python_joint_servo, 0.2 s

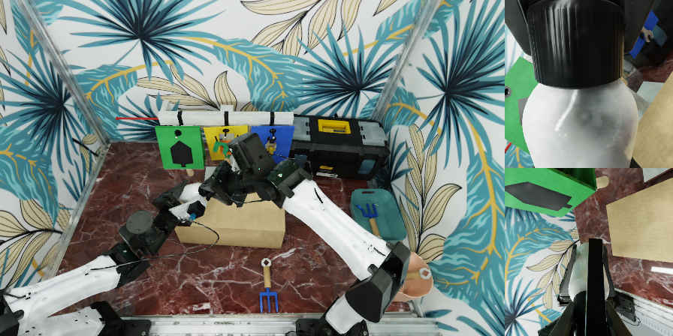R joints 44 90 96 -47 -20 72, 278 34 322, 26 74 -62, -21 -59 -78, 29. L joints -40 64 27 37 -16 53, 316 97 263, 91 -42 -1, -26 -55 -80, 44. Camera -108 -64 896, 62 -2 -78, 0 -100 2
right.servo_j([0.760, 1.567, 1.674, -0.827, -0.350, 1.248])
right.gripper.move(0.029)
left.servo_j([-0.698, 1.115, 0.472, 0.648, -0.276, 0.924])
left.gripper.move(0.044)

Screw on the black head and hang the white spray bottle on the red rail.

right.servo_j([0.750, 1.559, 1.674, -0.817, -0.346, 1.252])
right.gripper.move(0.018)
left.servo_j([-0.693, 1.110, 0.472, 0.648, -0.255, 0.920])
left.gripper.move(0.042)
